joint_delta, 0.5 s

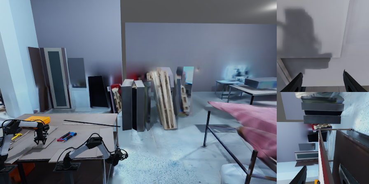R joints -84 149 83 36 -76 59, 216 -788 18, 99 -10 -11, -11 -1 -99, 54. L joints -26 116 87 -66 2 -23, 321 151 68, -8 1 -100, -5 -100 -1, 69. Camera -1054 -956 1041, 97 -4 -24, -4 -100 0

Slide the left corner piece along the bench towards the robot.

R500510489496488499499 L513528609421500510501
